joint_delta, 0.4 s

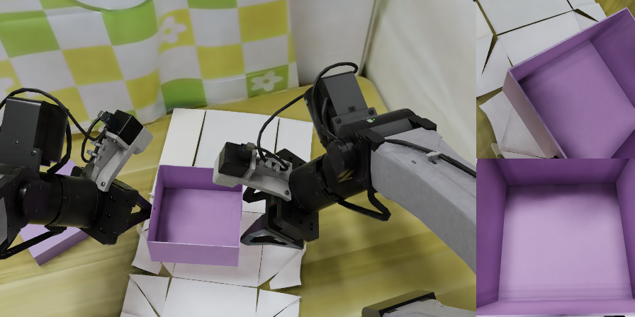R joints 3 63 37 -45 -39 -60, 206 -105 98, 20 65 -73, 95 -33 -2, 60. L joints -23 77 46 -29 34 14, 245 25 106, 15 -67 -73, -76 -55 35, 0. Camera -125 0 726, 55 -15 -82, -26 -97 0

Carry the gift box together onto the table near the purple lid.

R583536536552485549501 L565443474456543538500
